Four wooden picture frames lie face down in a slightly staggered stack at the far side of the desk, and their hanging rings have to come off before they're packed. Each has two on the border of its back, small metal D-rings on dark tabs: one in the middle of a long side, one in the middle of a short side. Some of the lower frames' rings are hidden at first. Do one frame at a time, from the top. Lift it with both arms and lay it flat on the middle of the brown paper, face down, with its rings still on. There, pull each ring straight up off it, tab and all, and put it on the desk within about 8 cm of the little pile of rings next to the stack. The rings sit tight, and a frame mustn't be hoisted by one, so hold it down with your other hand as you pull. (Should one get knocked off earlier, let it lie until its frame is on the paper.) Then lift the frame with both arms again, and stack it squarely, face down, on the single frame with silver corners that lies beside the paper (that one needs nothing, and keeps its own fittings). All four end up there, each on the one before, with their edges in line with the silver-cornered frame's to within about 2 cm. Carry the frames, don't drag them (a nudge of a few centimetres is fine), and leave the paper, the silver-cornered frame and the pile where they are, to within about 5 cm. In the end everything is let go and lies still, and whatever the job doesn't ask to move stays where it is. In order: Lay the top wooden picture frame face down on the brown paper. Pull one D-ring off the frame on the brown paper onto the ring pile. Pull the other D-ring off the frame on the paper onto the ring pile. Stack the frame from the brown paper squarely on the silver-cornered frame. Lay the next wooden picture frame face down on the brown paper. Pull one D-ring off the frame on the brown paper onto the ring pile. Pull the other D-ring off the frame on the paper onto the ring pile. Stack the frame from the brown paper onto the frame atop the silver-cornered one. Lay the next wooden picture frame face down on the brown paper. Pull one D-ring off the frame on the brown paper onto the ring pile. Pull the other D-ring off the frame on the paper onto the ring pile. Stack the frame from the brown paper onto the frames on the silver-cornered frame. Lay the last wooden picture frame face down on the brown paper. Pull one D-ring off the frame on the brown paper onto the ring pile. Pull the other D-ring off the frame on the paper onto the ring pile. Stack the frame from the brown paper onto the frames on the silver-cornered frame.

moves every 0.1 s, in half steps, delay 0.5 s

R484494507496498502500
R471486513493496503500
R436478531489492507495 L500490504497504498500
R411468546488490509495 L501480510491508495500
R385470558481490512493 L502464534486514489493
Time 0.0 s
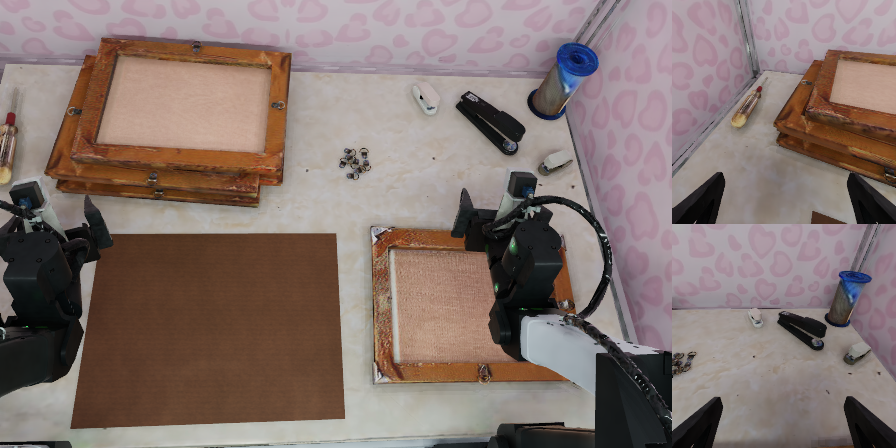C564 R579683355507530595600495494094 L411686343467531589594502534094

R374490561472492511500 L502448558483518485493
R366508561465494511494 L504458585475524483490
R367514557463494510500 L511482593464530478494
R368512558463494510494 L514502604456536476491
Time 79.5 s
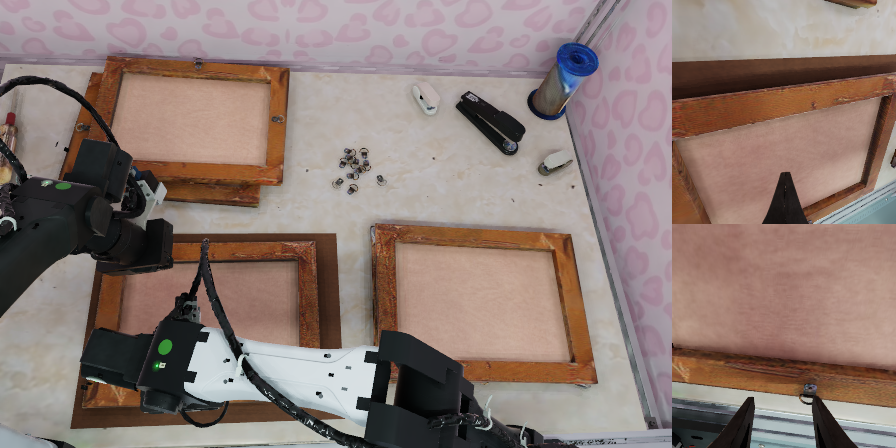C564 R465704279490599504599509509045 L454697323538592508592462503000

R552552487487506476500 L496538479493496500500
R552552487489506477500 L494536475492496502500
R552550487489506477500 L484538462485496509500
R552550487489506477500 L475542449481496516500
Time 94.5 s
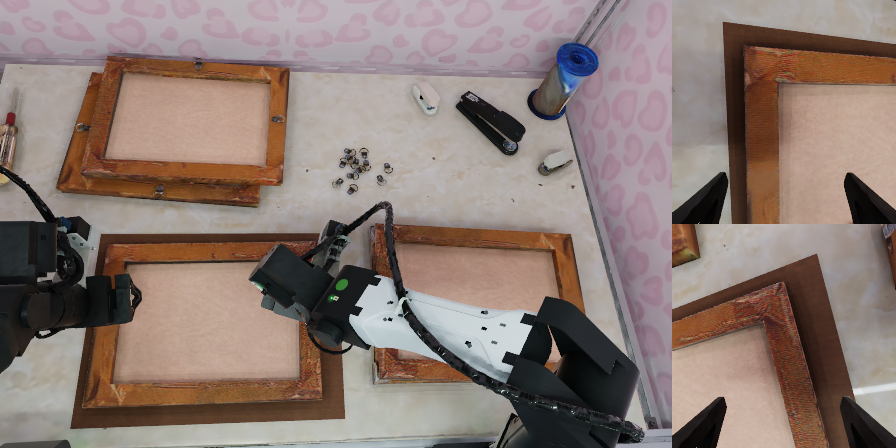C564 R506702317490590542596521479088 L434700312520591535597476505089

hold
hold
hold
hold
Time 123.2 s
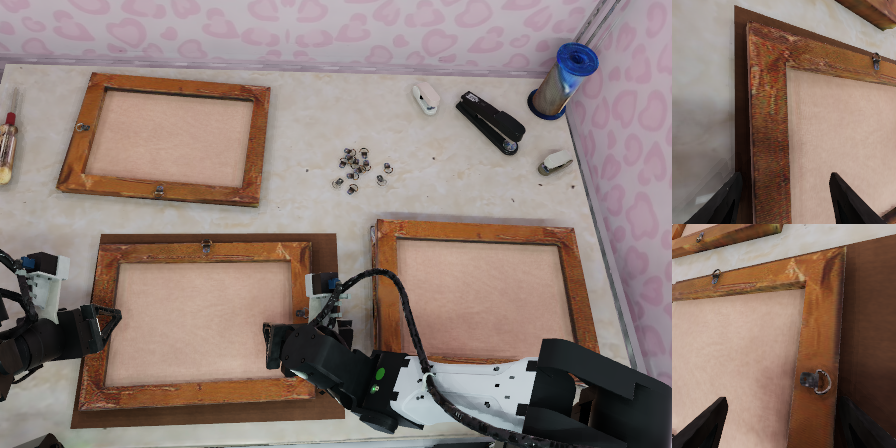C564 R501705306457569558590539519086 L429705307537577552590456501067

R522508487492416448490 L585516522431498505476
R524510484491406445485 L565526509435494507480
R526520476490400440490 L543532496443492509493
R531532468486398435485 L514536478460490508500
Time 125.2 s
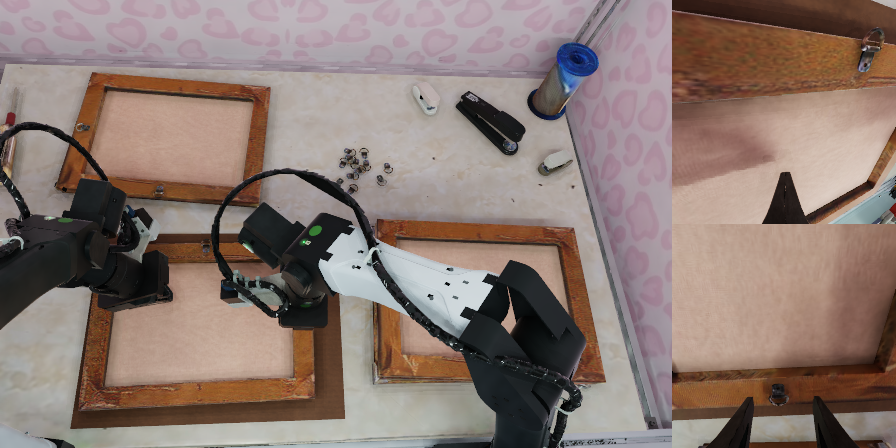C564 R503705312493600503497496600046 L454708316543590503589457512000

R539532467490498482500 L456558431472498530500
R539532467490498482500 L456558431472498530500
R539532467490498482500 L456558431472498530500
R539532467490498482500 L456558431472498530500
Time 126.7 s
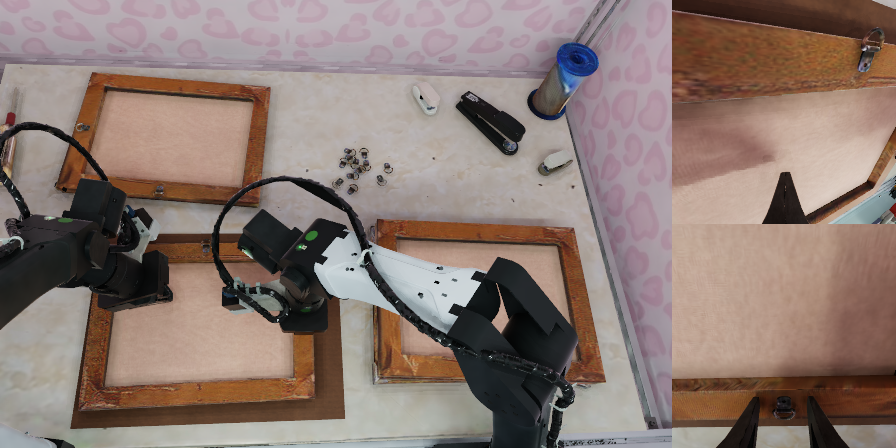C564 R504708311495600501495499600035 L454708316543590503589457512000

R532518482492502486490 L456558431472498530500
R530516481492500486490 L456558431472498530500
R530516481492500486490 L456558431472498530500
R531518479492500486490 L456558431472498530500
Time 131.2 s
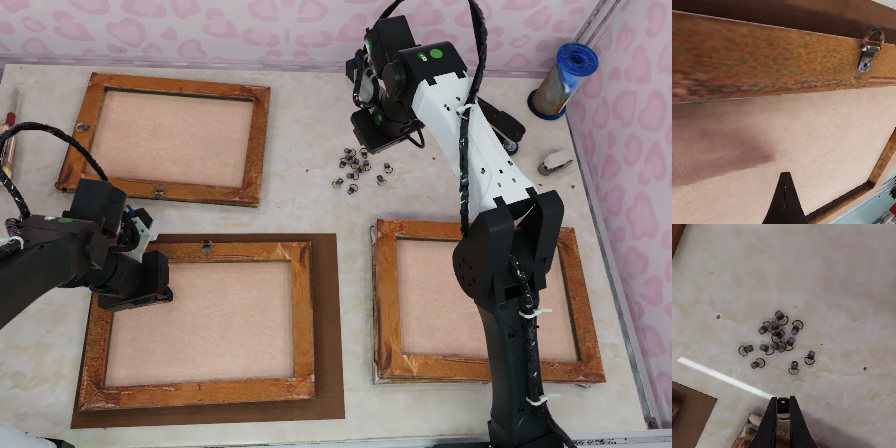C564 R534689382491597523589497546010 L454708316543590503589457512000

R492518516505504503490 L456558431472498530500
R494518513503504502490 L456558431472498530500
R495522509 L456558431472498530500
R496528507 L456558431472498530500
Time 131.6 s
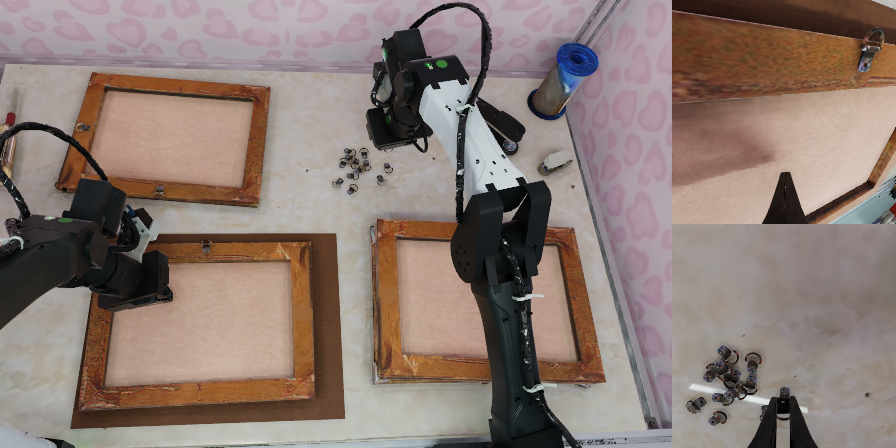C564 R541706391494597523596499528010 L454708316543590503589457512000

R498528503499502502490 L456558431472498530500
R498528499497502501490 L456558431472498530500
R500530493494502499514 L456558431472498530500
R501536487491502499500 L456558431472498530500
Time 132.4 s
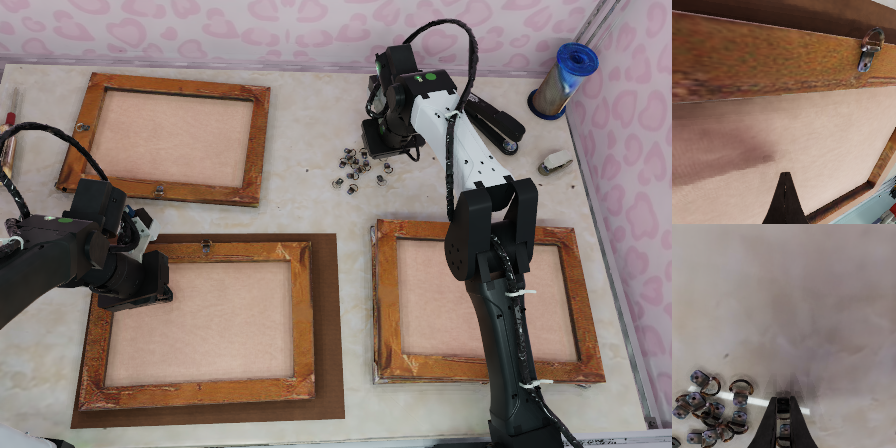C564 R541714392494597522596500527011 L454708316543590503589457512000

R500560465480502497500 L456558431474498531500
R500560465480502497500 L456558431472498530500
R499560467480502497500 L456558431472498530500
R499560467480502497500 L456558431472498530500
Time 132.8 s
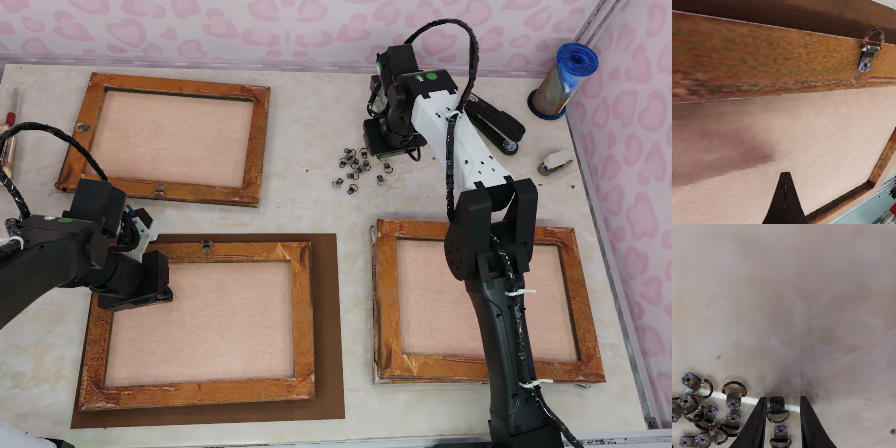C564 R542714393496597522597498526026 L454708316543590503589457512000

R499560467482500498500 L456558431472498530500
R499560467482500498500 L456558431472498530500
R499560467482500498500 L456558431472498530500
R500522484493500500500 L456558431472498530500
R500484500504500500500 L456558431472498530500
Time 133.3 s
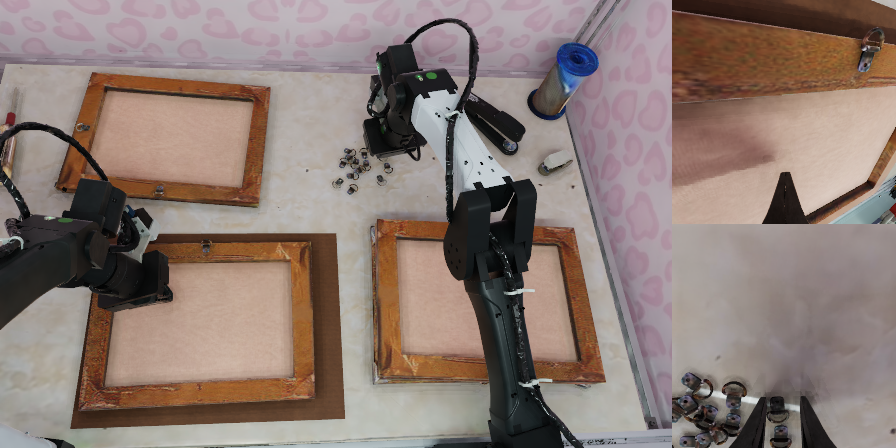C564 R542714393496598522597498526026 L454708316543590503589457512000

R500460500506500501500 L456558431472498530500
R500434500508500502500 L456558431472498530500
R499418497510498504500 L456558431472498530500
R499398497513498506500 L456558431472498530500
R479378473519488511500 L468542445479498522500
R461368448523478516500 L480528460485498517500
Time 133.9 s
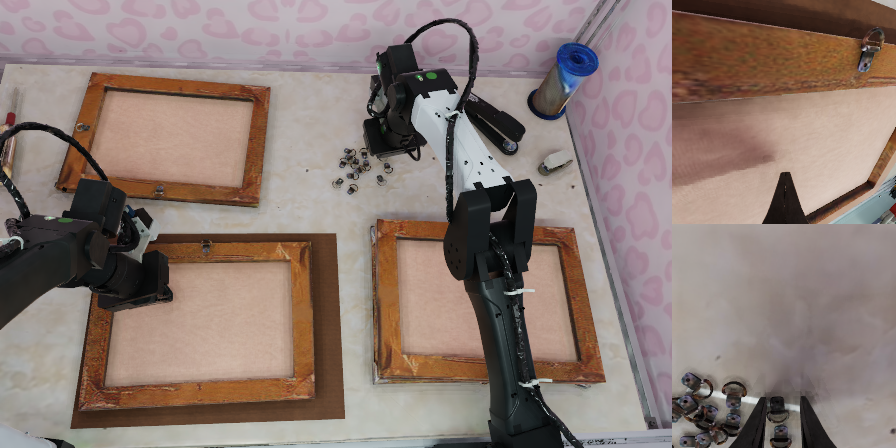C564 R542714393496598522597498526026 L454708316543590503589457512000

R430384411529468522494 L492514471490498508500
R396400401539462528494 L502500485497498501500
R377428390541458532492 L500482484495498504514
R372442396543460533500 L500464484493496507506
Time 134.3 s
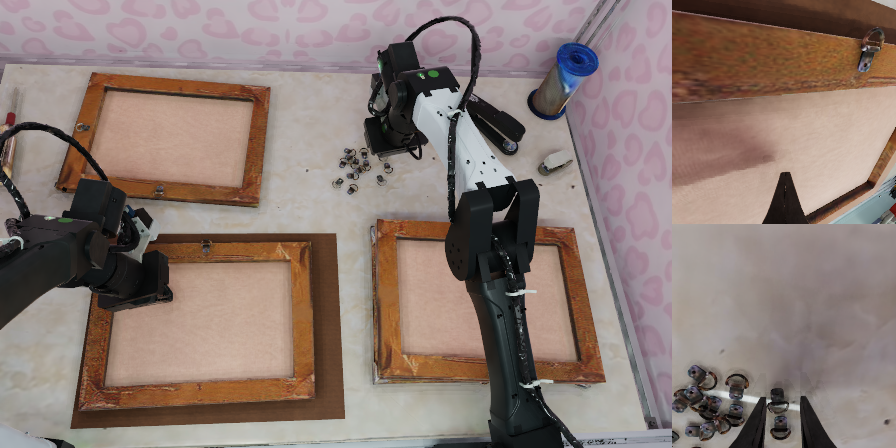C564 R542711392496597522596498527026 L454708316543590503589457512000

R376448401544462536494 L509454515493500526517
R378446400544464536500 L521452543493502545512
R379442395543466538494 L531470575493506557528
R377440394542466539500 L527502582488502565519
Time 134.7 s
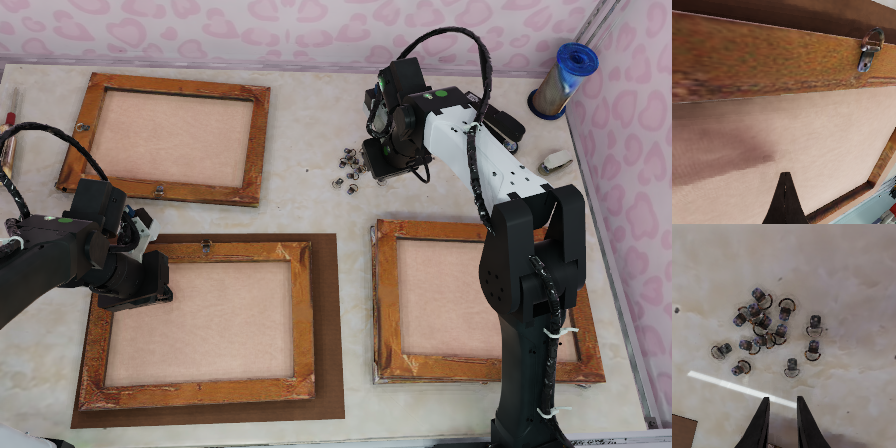C564 R536702372488596524592501539020 L454708316543590503589457512001

R379444391539468540500 L506532562485496566518
R381446388536468541500 L493540542487496563508
R383448384534470540500 L478538510491494549500
R385448385534472540500 L471536494495494535500
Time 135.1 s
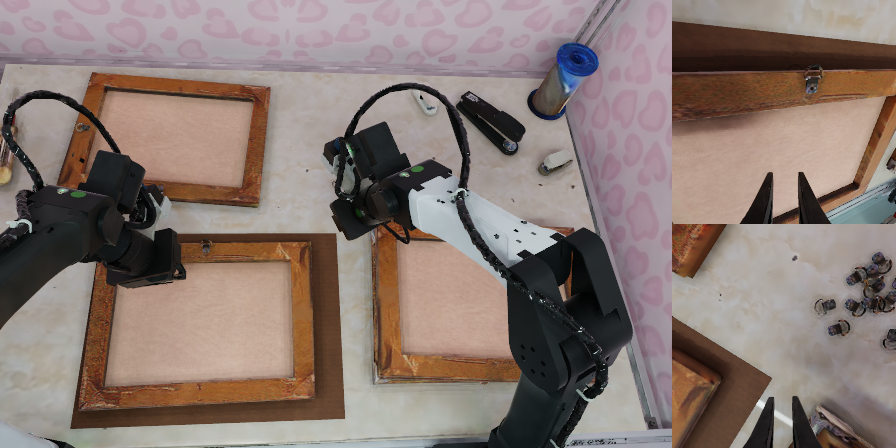C564 R520702349473591530581504558013 L459699324535593504593464507024

R391456391535472542489 L470534484497494524500
R397466400535474542489 L475536483497496517500
R420484432531480542500 L476542478493496515500
R432496461527482540500 L478544475492496514500
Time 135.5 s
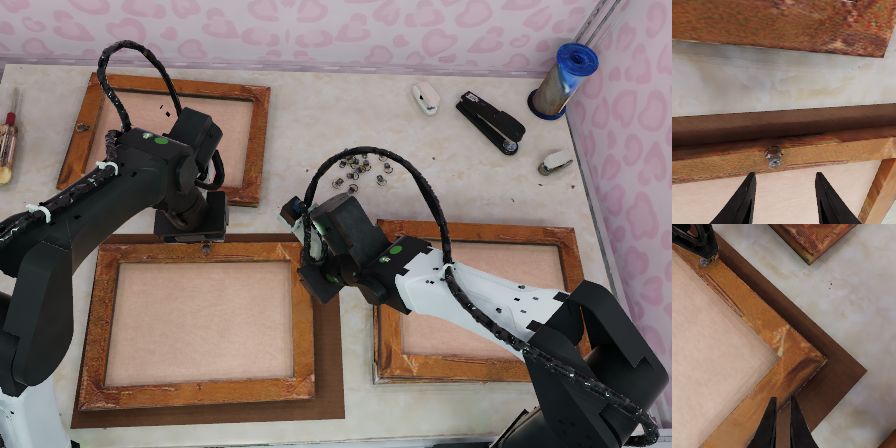C564 R504701326456584533566505575011 L467703339512599502599488504045

R455502493520492533500 L478542470491496515500
R467498508516496528500 L476540467488496516500
R500500500500500500500 L500500500500500500500
R500500500
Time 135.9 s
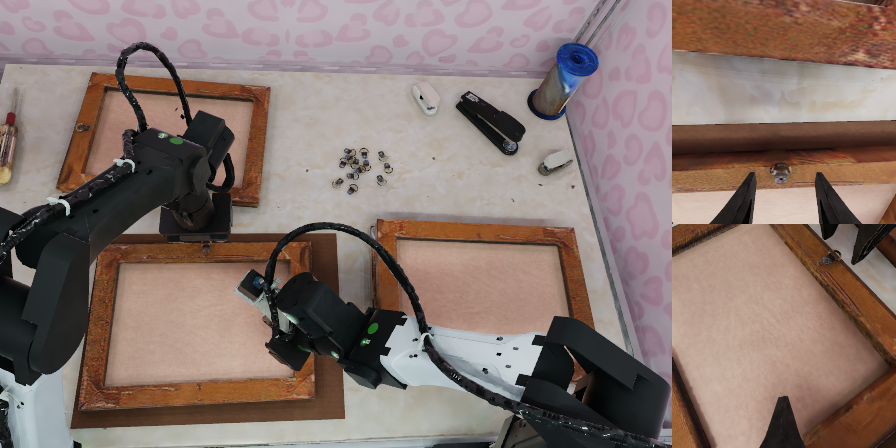C564 R490704304441574531548502587000 L466706340505600502600494505045

R511502497495500492500
R512502496 L499502495
R511502493 L496504491
R511500493 L496504491
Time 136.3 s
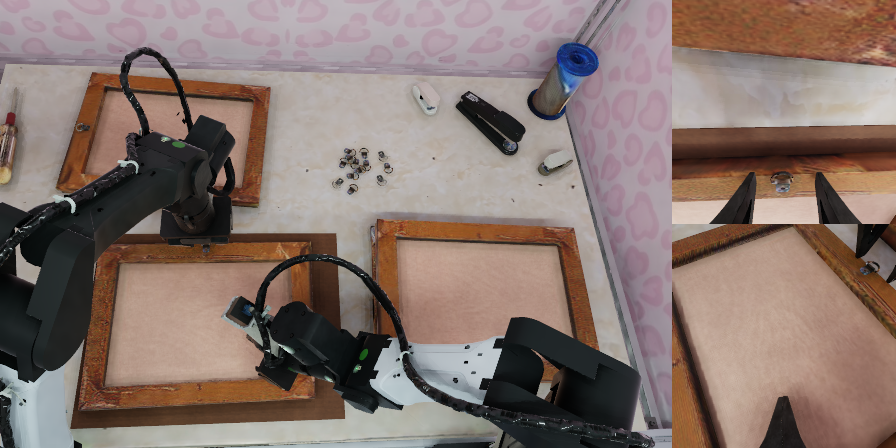C564 R485707301433568532544501590000 L465708340505600501600495505045

R524524487500498500500 L488506481493498515500
R536548480502498501500 L483506471491498523500
R564578469494498487500 L480514471489496522500
R588606455483498466500 L482520472491496518500
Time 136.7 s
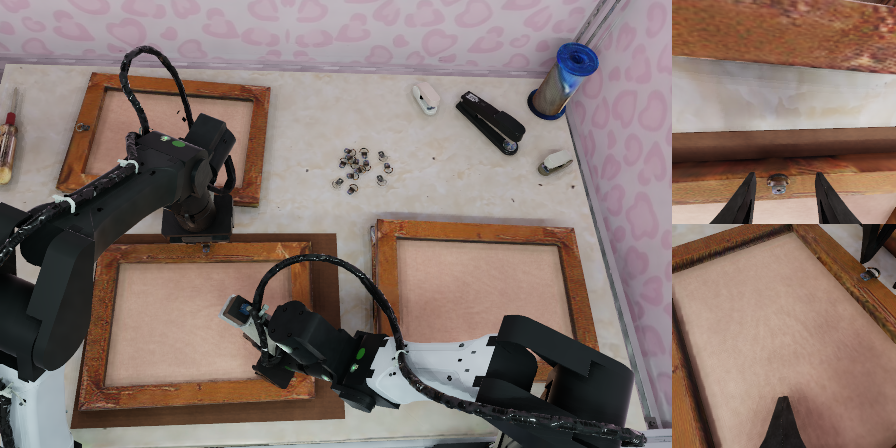C564 R484707301434568531543501590000 L466708341506600502600494505045

R615638442472498443500 L479530473488496516500
R642666429463498426500 L476540467483496516500
R642664429463498426500 L476540467483496516500
R642662429465498427500 L476538467484496514500
R638656432464498429500 L476538467486496515500
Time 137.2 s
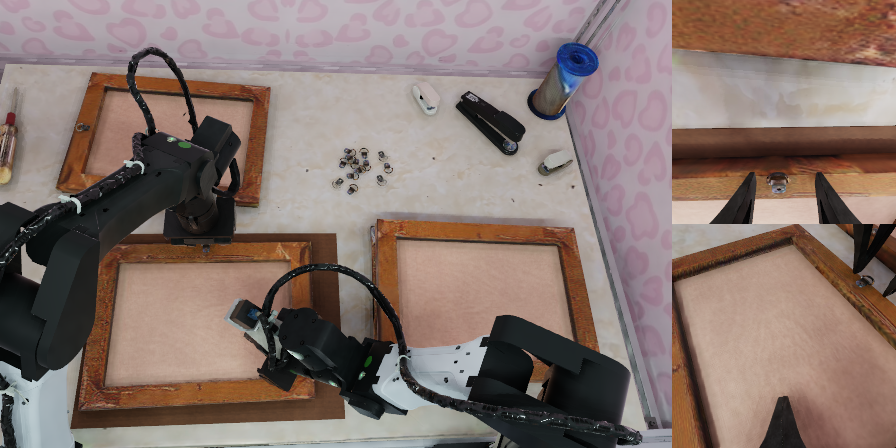C564 R484707301429561534543500590000 L466708340503600501600497505045

R636656431466498430500 L476538467486496515500
R636656431464500429500 L476538467486496515500
R635654433466500430500 L476538467484496514500
R635654433466500430500 L476538467484496514500
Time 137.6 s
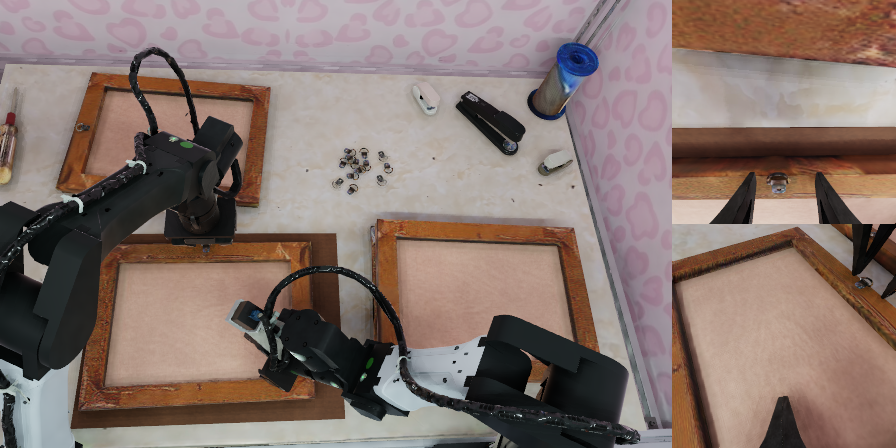C564 R484707301428561534543500590000 L466708340502600501600498505045

R635654433466500430500 L476538467484496514500
R637654434466500430500 L475534464485498512490
R637654434466500430500 L475532464488498512490
R637654434466500430500 L477528465488498509485
R635654433466500430500 L481526462488498509490
R635654433466498430500 L481524462489498507484
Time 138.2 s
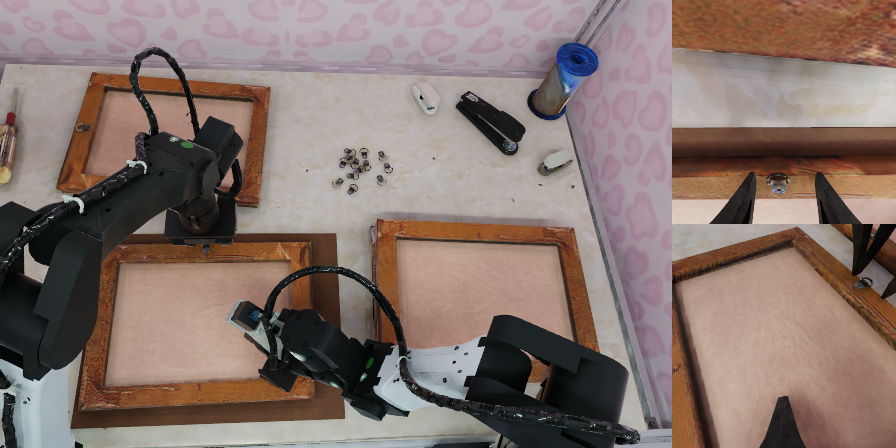C564 R484707301428561534543500590000 L466708340501600501600498505045

R637656434466500430500 L482522463490500505489
R635654433466500430500 L482522463489500507478
R635654433466500430500 L486522466487500506482
R635654433466500430500 L487522464487500506484
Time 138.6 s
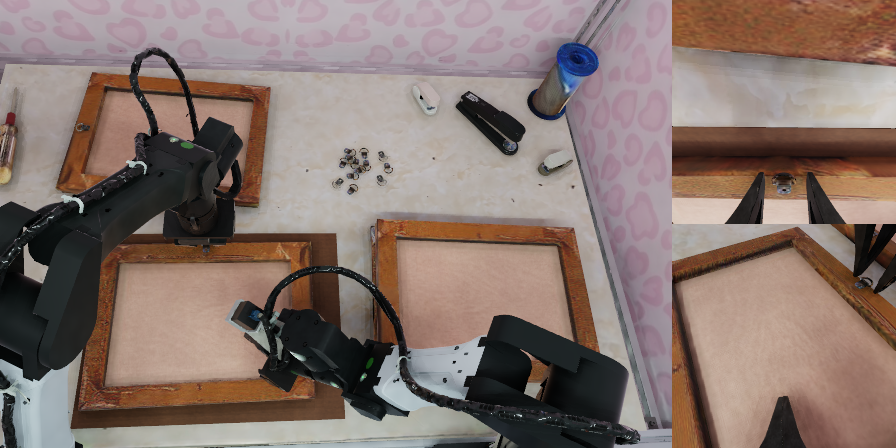C564 R484707301428561534543500590000 L465708340499600501600501505030

R637654434466500430500 L486522466487500506484
R637654434466500430500 L488522467488500504484
R637652434466500430500 L486522466488500504490
R635654433466500430500 L488522467488500504490
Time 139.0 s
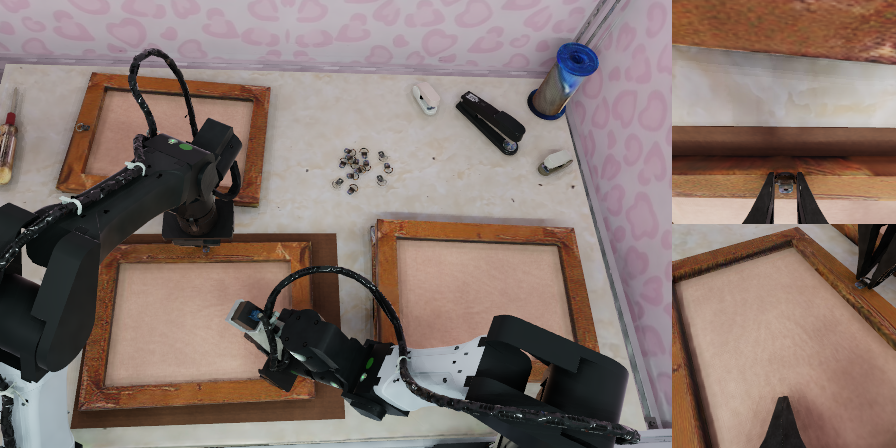C564 R484707301428561534543500590000 L465708340499600502600501505017

R635654433466498430500 L486522466487500506490
R637654434466500430500 L487522464487500506490
R635654433466500430500 L486522466487500506490
R635654433466500430500 L486522466487500506490
R635654433466500430500 L486522466488500504490
R635652433466500430500 L488522467488500504490
R637652434466500430500 L493502477493500503490
R637654434466500430500 L498482485497500501490
R637654434466500430500 L505464496503500499490
R636656431464500429500 L511444509509500496490
R635654433466500430500 L508430510509498496490
R637656434466500430500 L507416511509498496490
R637654434466500430500 L506406506510502499490
R635654433466500430500 L501410491508508502490
R635654433466498430500 L531432514512520503490
R635656433466500430500 L567450548522532502490
R635654433466500430500 L605470585532542498490
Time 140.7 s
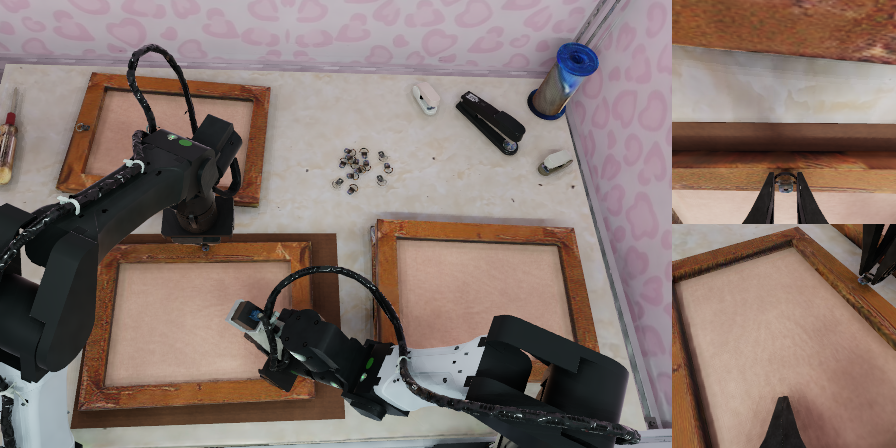C564 R484707301428561534543500590000 L465705341500600503600500505017

R635652433466500430500 L621498602535546500490
R637652434466500430500 L624514608534548502490
R637654434466500430500 L626508617537548501490
R637654434466500430500 L632500621545552495490
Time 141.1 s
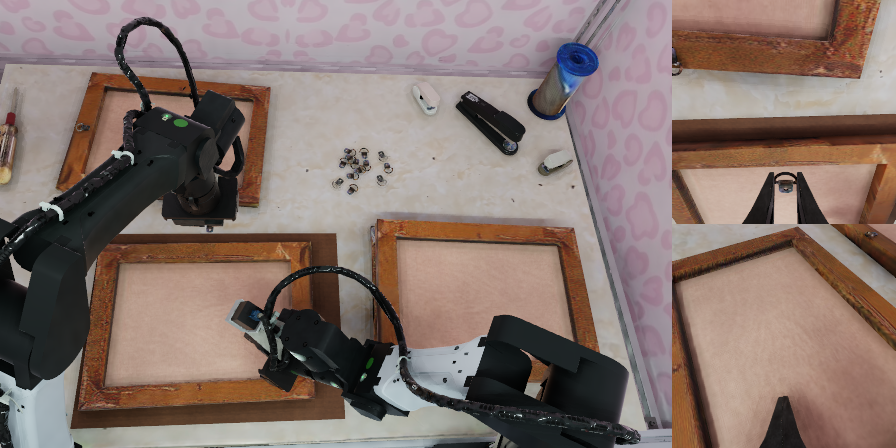C564 R484707301428561534543500590000 L469694345503600509600497500017

R636656431466500430500 L633498619550554491490
R635654433466500430500 L612524597546546490490
R635654433466500430500 L599546584541538490490
R637654434466500430500 L562558552527524493490
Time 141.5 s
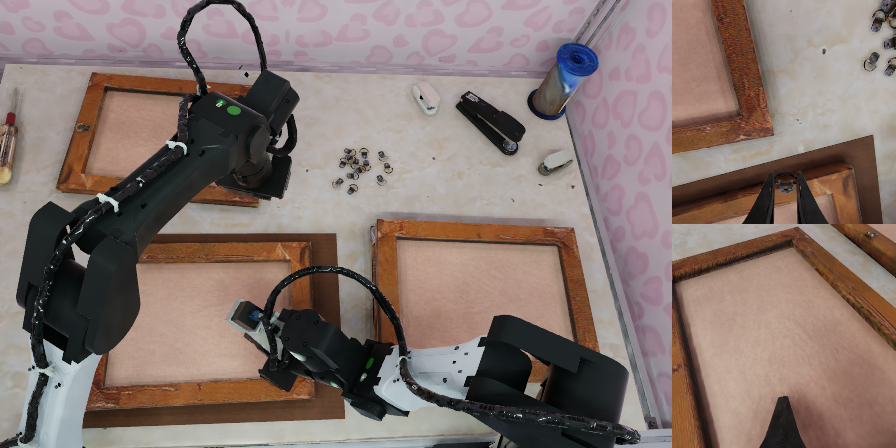C564 R484707301428561534543500590000 L490693360511597523597495476017

R637654434466500430500 L540552538519514495490
R637654434466500430500 L525528525512506496490
R637654434466500430500 L516520517507504500490
R635654433466500430500 L513526510
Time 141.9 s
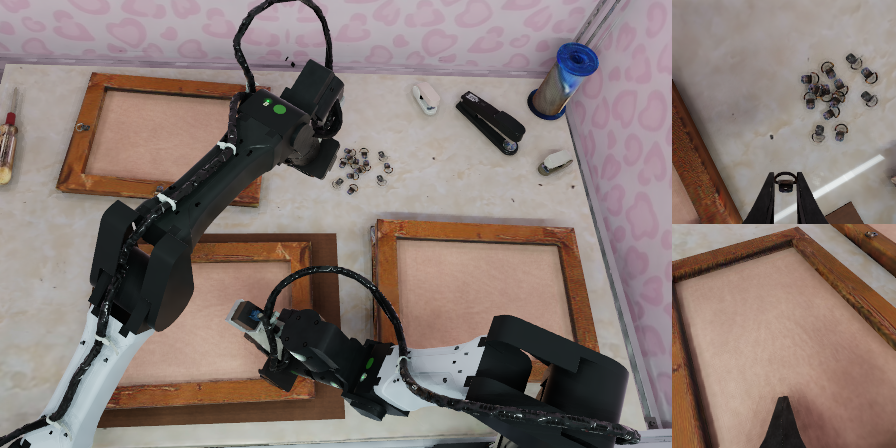C564 R484707301428561534543500590000 L509698377522590538588498452017

R635656433466500430500 L513528510
R635654433466500430500 L509528508
R637654434466500430500 L511526509504500498490
R637652434466500430500 L507530504
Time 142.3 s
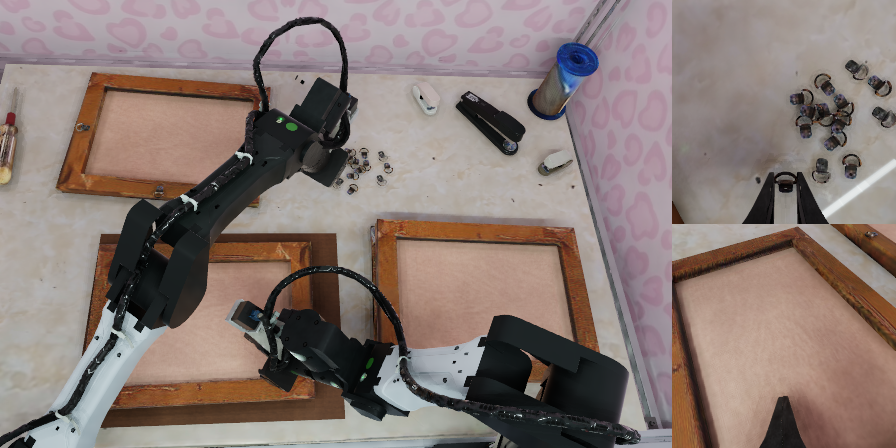C564 R484707301428561534543500590000 L514707381526588541584501445017

R637654434466500430500 L504536500500500500490
R635654433466500430500 L498546492495500504506
R635656433464500429500 L492554483491500506500
R635654433466500430500 L480584464480500514514
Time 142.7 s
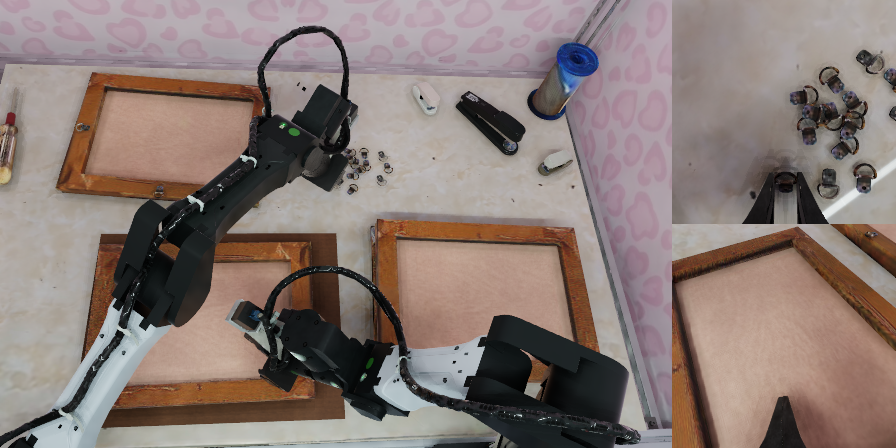C564 R484707301428561534543500590000 L514712382525588540583501445017

R635654433466500430500 L467612447471500520511
R638654432466500430500 L469608448471500520507
R637654434466500430500 L469600451474498519500
R637654434466500430500 L469600451474498519500
